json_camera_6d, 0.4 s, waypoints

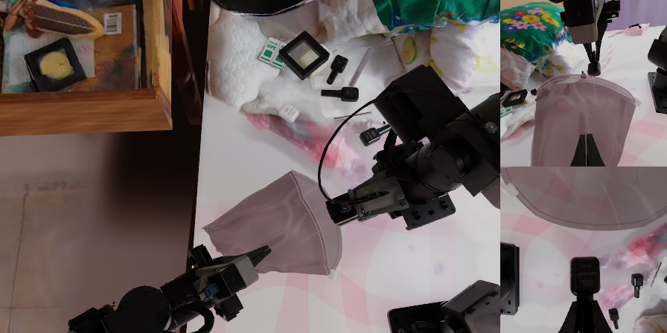R 191 47 659, -13 32 94, -35 -90 26, 14. L 16 119 651, 85 -44 28, 49 87 -10, 3. Camera 815, 0 -29 -96
{"right": {"position": [0.191, 0.047, 0.659], "rotation": [-0.928, 0.297, -0.226, -0.351, -0.899, 0.262], "gripper": 0.014}, "left": {"position": [0.016, 0.119, 0.651], "rotation": [0.199, -0.221, -0.955, 0.487, 0.868, -0.099], "gripper": 0.003}}

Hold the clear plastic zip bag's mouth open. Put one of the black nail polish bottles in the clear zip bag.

{"right": {"position": [0.188, 0.044, 0.649], "rotation": [-0.919, 0.299, -0.258, -0.358, -0.906, 0.225], "gripper": 0.000}, "left": {"position": [0.009, 0.121, 0.658], "rotation": [0.204, -0.243, -0.948, 0.501, 0.858, -0.112], "gripper": 0.000}}
